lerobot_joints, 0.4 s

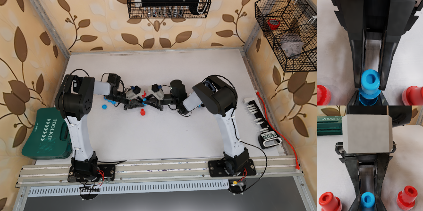R joints 33 130 57 55 -50 -13, 343 69 44, 10 98 -19, 99 -10 0, 17. L joints -11 120 64 -18 59 71, 346 91 14, -3 -87 -49, -100 3 2, 25. Camera -174 10 831, 52 -1 -85, -3 -100 -1
{"right_j1.pos": 32.7, "right_j2.pos": 129.6, "right_j3.pos": 56.8, "right_j4.pos": 55.2, "right_j5.pos": -49.7, "right_j6.pos": -13.5, "right_grip.pos": 17, "left_j1.pos": -11.3, "left_j2.pos": 120.1, "left_j3.pos": 63.6, "left_j4.pos": -18.0, "left_j5.pos": 59.0, "left_j6.pos": 71.0, "left_grip.pos": 24}

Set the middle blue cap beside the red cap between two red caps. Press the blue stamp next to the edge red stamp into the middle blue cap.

{"right_j1.pos": 32.8, "right_j2.pos": 129.7, "right_j3.pos": 57.0, "right_j4.pos": 55.6, "right_j5.pos": -49.3, "right_j6.pos": -13.1, "right_grip.pos": 3, "left_j1.pos": -11.3, "left_j2.pos": 120.0, "left_j3.pos": 63.6, "left_j4.pos": -18.0, "left_j5.pos": 59.2, "left_j6.pos": 71.0, "left_grip.pos": 20}
